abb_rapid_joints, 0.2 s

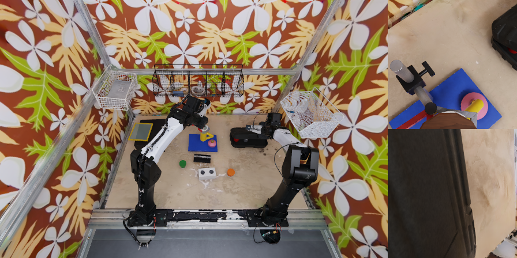R joints -9 107 79 -21 -4 -85, 495 -364 114, 64 -2 -76, 75 -19 64, 0. L joints -32 112 118 -51 7 6, 441 13 272, 54 -46 -71, -65 -76 0, 40. Camera -125 60 896, 63 1 -78, 0 -100 -1
T_ROB_R: MoveAbsJ [-8.8,107.0,78.6,-20.9,-4.1,-85.3], vmax, fine, tool0;
T_ROB_R: g_MoveTo 0.0;
T_ROB_L: MoveAbsJ [-31.7,111.6,117.7,-50.6,6.7,6.1], vmax, fine, tool0;
T_ROB_L: g_MoveTo 39.8;

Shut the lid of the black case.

T_ROB_R: MoveAbsJ [-10.4,97.8,70.1,-17.9,-6.3,-86.8], vmax, fine, tool0;
T_ROB_L: MoveAbsJ [-31.8,108.9,110.7,-43.1,6.5,5.4], vmax, fine, tool0;
T_ROB_L: g_MoveTo 35.9;
